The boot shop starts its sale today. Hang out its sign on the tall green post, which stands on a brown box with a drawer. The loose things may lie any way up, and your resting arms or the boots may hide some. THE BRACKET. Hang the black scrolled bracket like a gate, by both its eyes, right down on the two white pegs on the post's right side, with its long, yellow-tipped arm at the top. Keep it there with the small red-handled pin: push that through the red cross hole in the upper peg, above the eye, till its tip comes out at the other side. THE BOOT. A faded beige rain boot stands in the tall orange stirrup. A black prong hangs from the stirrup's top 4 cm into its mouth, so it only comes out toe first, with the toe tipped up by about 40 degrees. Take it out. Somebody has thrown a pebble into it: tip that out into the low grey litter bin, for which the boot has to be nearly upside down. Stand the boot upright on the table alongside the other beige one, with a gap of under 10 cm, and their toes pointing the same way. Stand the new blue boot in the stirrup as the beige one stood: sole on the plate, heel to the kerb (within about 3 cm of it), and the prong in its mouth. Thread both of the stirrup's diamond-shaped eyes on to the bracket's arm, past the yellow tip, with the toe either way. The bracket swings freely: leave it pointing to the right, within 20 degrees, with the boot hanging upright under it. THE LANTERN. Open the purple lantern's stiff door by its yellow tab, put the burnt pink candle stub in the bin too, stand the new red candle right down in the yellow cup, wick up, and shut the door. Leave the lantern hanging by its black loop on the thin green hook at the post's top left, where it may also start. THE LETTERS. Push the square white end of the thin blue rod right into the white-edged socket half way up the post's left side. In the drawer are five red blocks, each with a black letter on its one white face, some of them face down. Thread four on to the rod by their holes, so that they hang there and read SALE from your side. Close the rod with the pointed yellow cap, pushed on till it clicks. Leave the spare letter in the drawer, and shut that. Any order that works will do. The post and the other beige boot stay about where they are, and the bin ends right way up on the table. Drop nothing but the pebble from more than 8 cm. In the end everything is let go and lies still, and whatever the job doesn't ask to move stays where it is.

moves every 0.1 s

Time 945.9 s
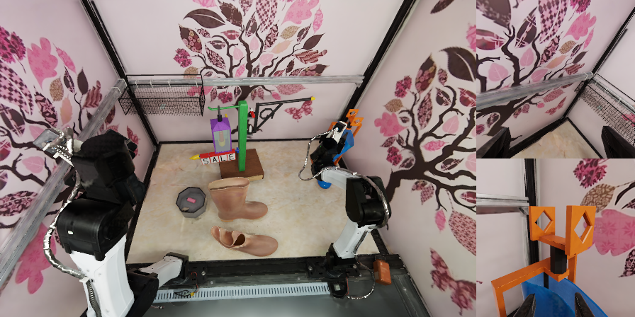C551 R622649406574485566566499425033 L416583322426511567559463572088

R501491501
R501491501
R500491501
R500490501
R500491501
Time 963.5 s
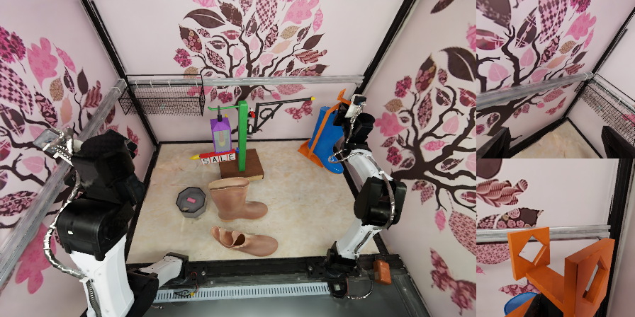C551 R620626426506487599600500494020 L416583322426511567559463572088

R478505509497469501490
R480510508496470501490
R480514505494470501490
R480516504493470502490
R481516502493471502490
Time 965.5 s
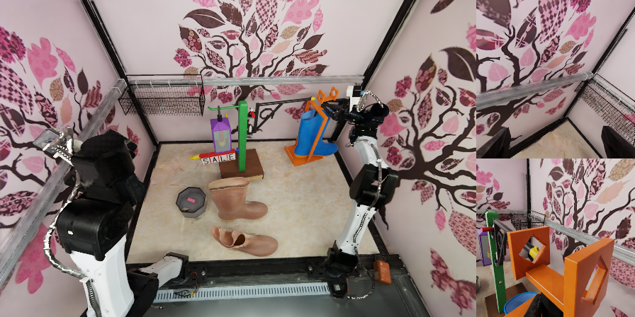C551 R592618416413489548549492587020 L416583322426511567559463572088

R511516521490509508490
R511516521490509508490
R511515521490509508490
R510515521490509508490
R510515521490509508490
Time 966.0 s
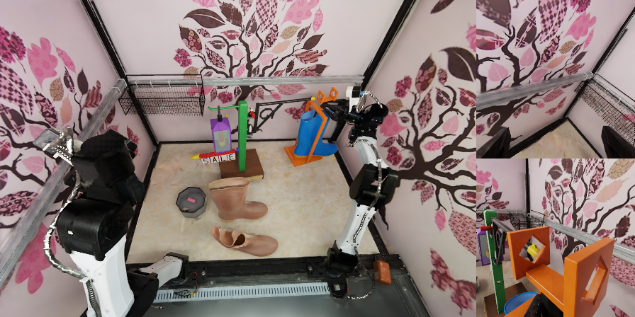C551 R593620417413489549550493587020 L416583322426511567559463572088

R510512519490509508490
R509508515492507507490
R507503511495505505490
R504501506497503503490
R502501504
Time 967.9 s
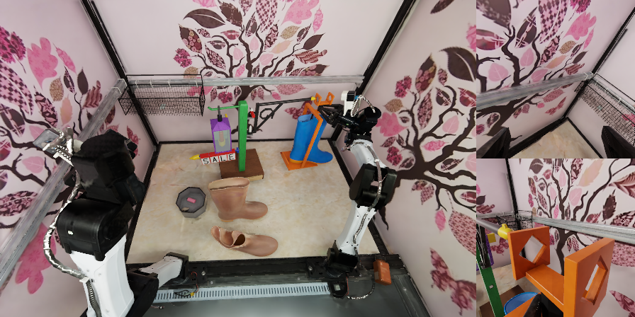C551 R593627421418489557557505582020 L416583322426511567559463572088

R495486490504501499490
R496488492504500499490
R496490493503500499490
R496490493503500499490
R496490493503500499490
R497490494503500499490
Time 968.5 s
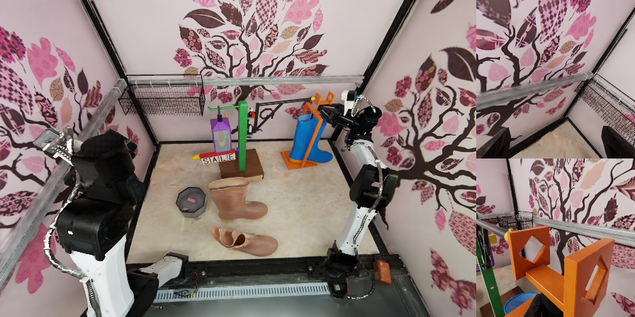C551 R592625420419488557557504582020 L416583322426511567559463572088

R497491495503500499490
R499494497
R500498499
hold
R501502501
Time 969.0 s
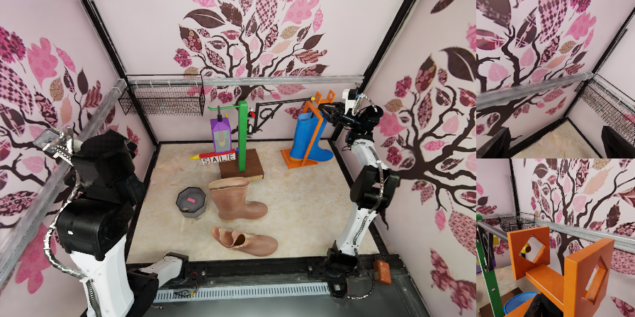C551 R591623419418487556557501582020 L416583322426511567559463572088

R501502501
R501502501
R501502501
R501502501
R500501501
hold
R499501501500501500490
R497501500
R495500499
R493498498501501500490
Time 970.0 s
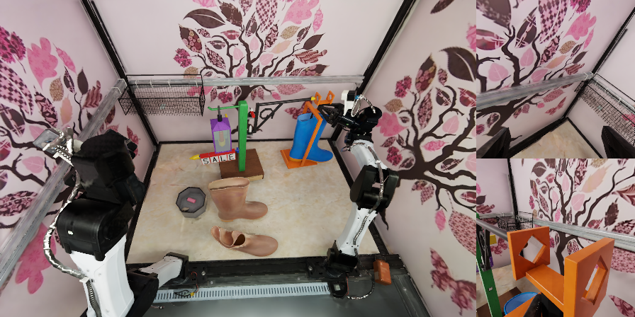C551 R591624420419487558558501582020 L416583322426511567559463572088

R490495496
R489494495
R489493495
R489493496
R490494496
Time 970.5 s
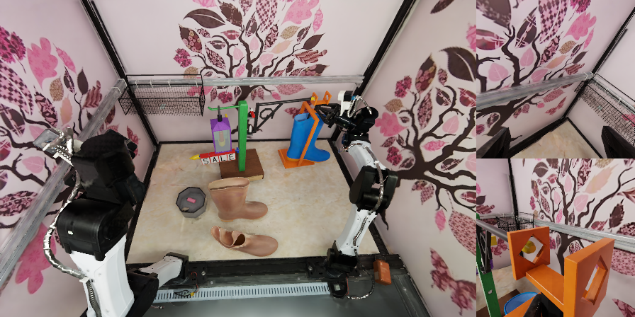C551 R587624419419487558558500581020 L416583322426511567559463572088

R490496496
R492497496
R492497497500500500490
R491496497
R491496496
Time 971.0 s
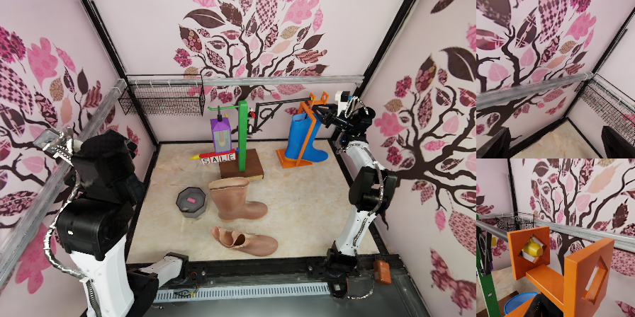C551 R585624419420486558559501581020 L416583322426511567559463572088

R490495495501499500490
R489495495
R489495495
R489494495502499500490
R489494494
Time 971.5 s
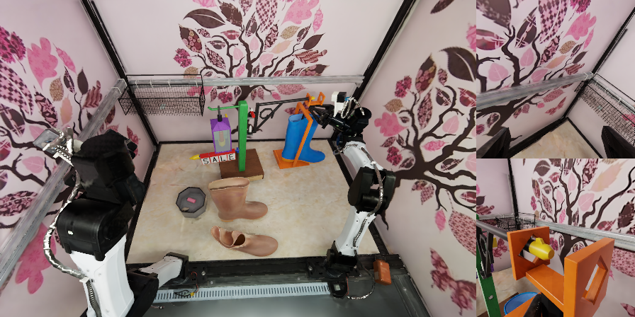C551 R581625419420486558559501581020 L416583322426511567559463572088

R489493494
R489492493503499499490
R488492493503499499490
R488492493503499499490
R488493494503499499490
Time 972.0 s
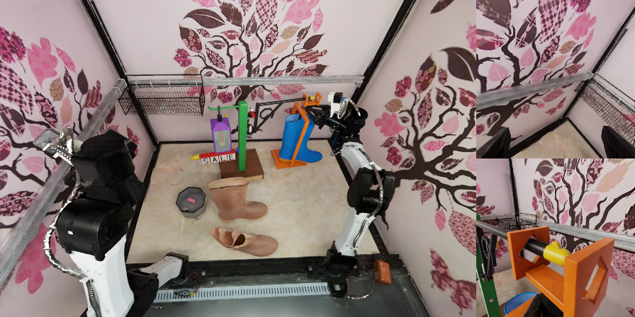C551 R577625418420486558559501581020 L416583322426511567559463572088

R489494494
R489494494
R492494494
R492493494
R491493494
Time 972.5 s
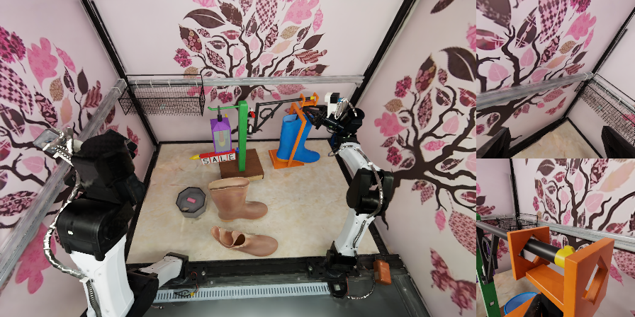C551 R574625418420485559559500581020 L416583322426511567559463572088

R489494494503499500490
R488494493503499500490
R487494493503499500490
R486494493503498499490
R485494492503497499490
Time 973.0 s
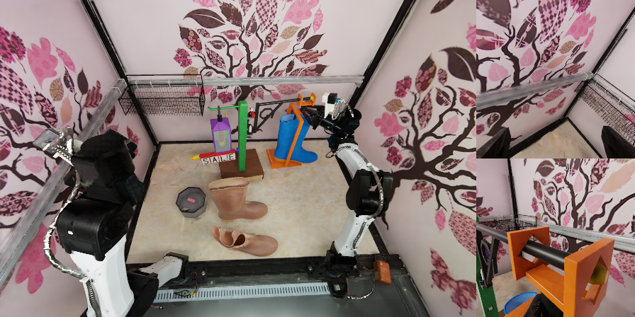C551 R572624417422484560561501579020 L416583322426511567559463572088

R485495492503497499490
R485496492503496498490
R485497491503496498490
R484497491503495498490
R486497491502496498490
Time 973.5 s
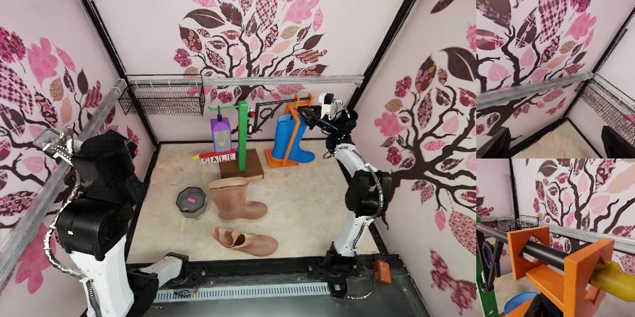C551 R568624417421484560560500580020 L416583322426511567559463572088

R489497492502496499490
R490496492502497499490
R491496493502497499490
R492496493502497499490
R493496494502497499490
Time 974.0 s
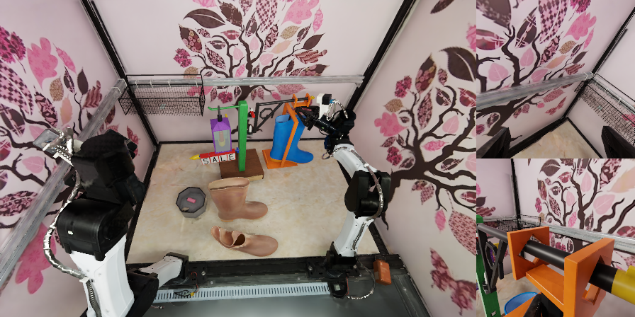C551 R566624416421484559560500580020 L416583322426511567559463572088

R495497494502497499490
R495496494502497499490
R495496494502497499490
R496496494502497499490
R496496494502497499490
R497497495502497499490
R499496496502498499490
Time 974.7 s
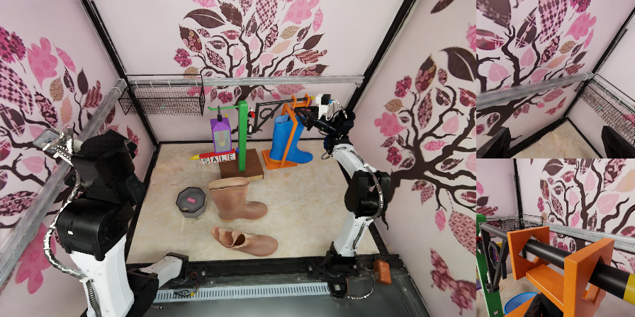C551 R565625415420484558558500581020 L416583322426511567559463572088

R499496497
R500496498
R501496498
R501497499
R501498500
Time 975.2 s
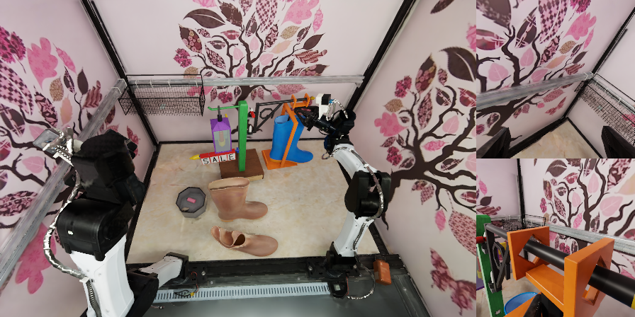C551 R565624414419484556557498582020 L416583322426511567559463572088

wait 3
R501501501
R501502501
R500503501498500500490
R500504501
R500506501496500500490
R500508500495500500490
R500508499495500500490
R500509499495500500490
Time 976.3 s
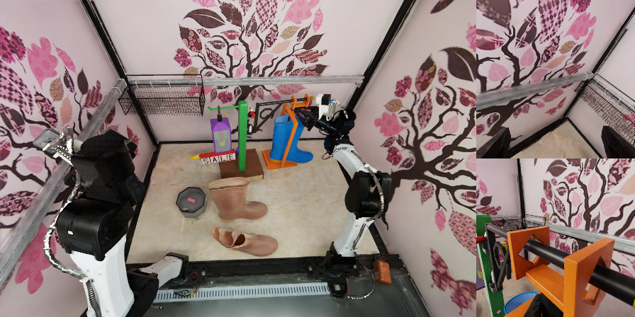C551 R565624414419484556557499582020 L416583322426511567559463572088

R500511500496500500490
R500512500497500500490
R500515501
R500514501
R500517502
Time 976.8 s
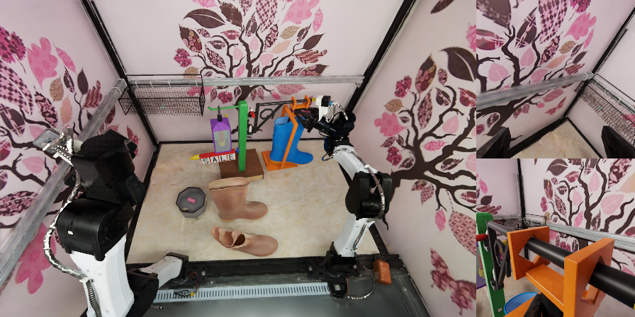C551 R565625413419484557557498582020 L416583322426511567559463572088

R501520503497500500490
R500520503496500500490
R500523504494500500490
R499526505493499499490
R500526505493499499490
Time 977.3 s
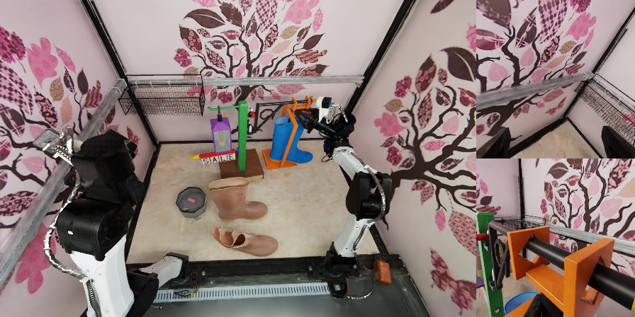C551 R565625412420482557558496581020 L416583322426511567559463572088

R499528506492499499490
R499531506492499499490
R499532506491498500490
R499532507490498500490
R498532507489498499490
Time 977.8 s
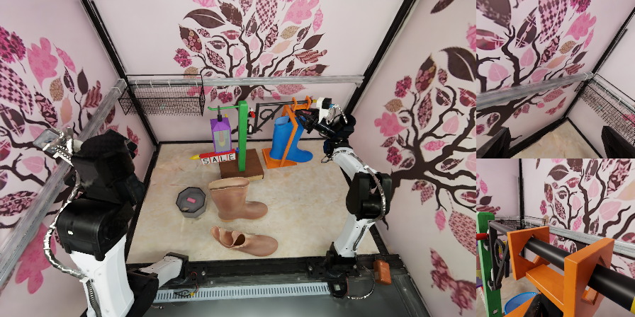C551 R565625412420481557559494580020 L416583322426511567559463572088

R498533507489498499490
R498532508489498499490
R498532508489498499490
R498532508489498499490
R499532508489498499490
R499531508489498500490
R499530508489498500490
R500500500500500500490
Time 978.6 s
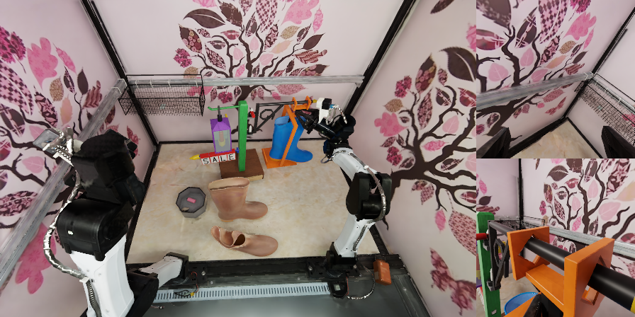C551 R565625412421480558560493580020 L416583322426511567559463572088

R500500500
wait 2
R500501500499500500525
R500502501499500500525
R500501501499500500521
R501498501
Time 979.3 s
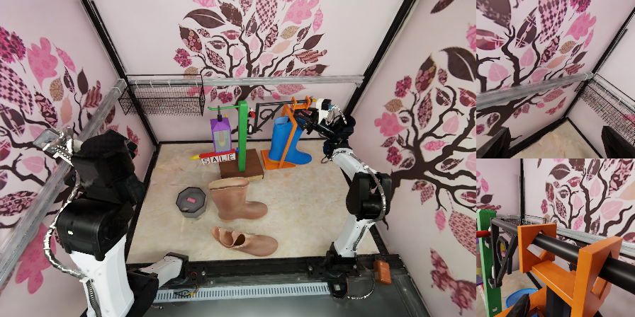C551 R565625412420481557559493580043 L416583322426511567559463572088

R501499501
hold
R500498501
R500498501
R501498501
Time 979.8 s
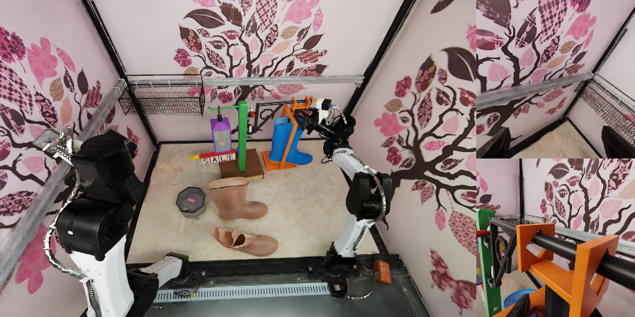C551 R565626412420481557559493580043 L416583322426511567559463572088

R501498501
R500497500
R500497500
R500497500
R501497500
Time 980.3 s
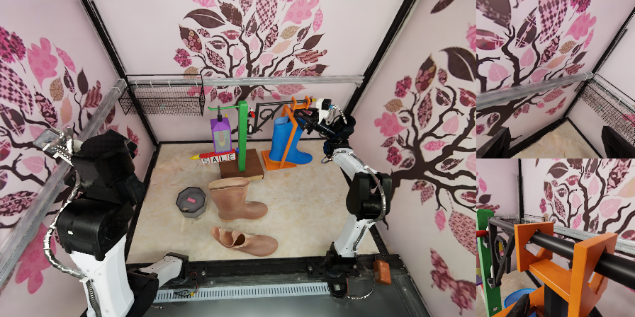C551 R565626412420481557559494580043 L416583322426511567559463572088

R500497500
R500497499
R500497499
R500497500
R500497500
R500497499
hold
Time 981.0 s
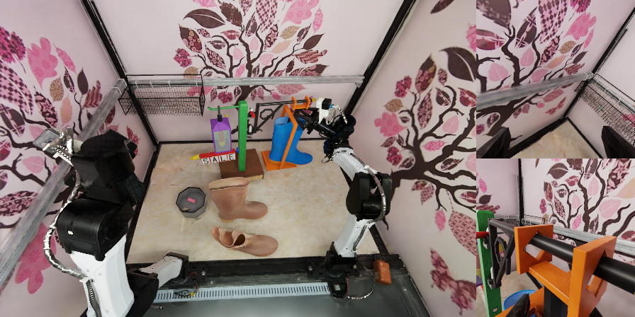C551 R565625412420481557559494580043 L416583322426511567559463572088

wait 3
R501499498
R502500497501499500500
R505500493
R507501489501498500500
R515504483501498500500
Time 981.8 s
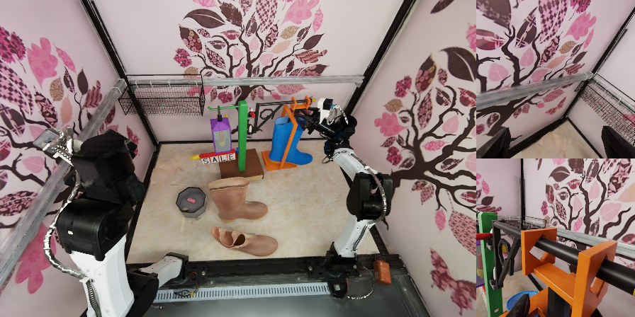C551 R566624410420480556559493581043 L416583322426511567559463572088

R522506478501497499500
R530509472
R534511469
R531512471500498499500
R527512476499498499500
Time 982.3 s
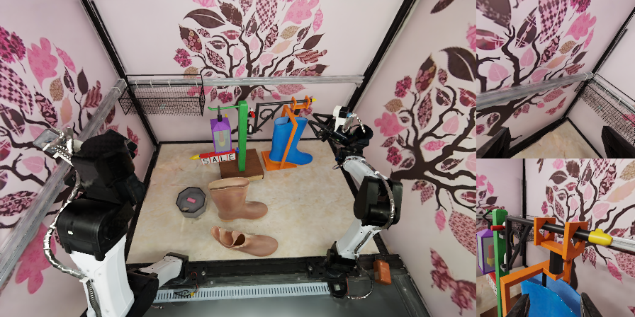C551 R580627402420479557559492580043 L416583322426511567559463572088

R518511484498499500500
R512510490
R506508494
R502507496
R502508498
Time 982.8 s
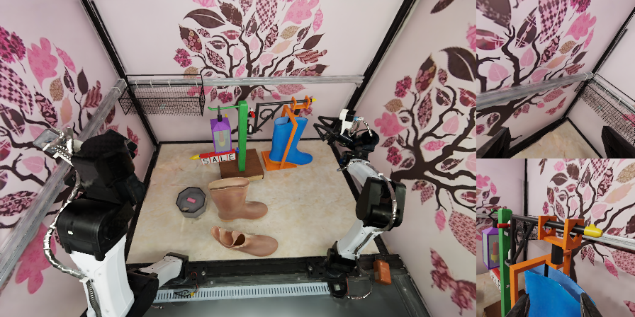C551 R583628399420479556559491580043 L416583322426511567559463572088

R501509499497500500500
R502509500497500500500
R502509500497500500500
R502507500
R501505500
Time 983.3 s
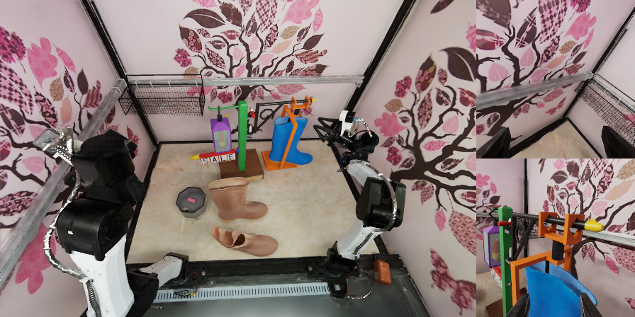C551 R584629398420480557559493581043 L416583322426511567559463572088

R500503500
hold
hold
hold
hold
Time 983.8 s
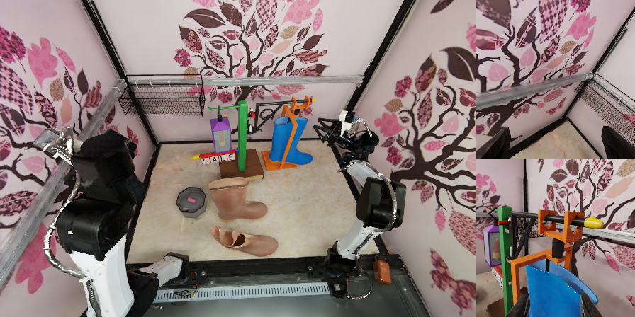C551 R584630398420480557559494581043 L416583322426511567559463572088

hold
hold
hold
hold
hold
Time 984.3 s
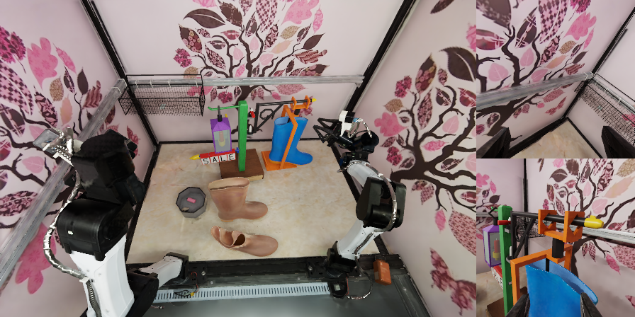C551 R584630398420480557559493581043 L416583322426511567559463572088

hold
hold
hold
hold
hold
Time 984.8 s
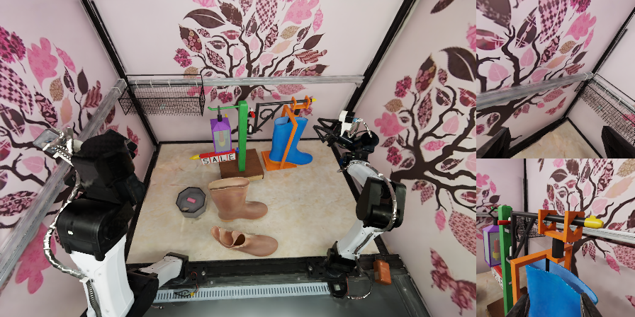C551 R584630398420480557559493581043 L416583322426511567559463572088

done
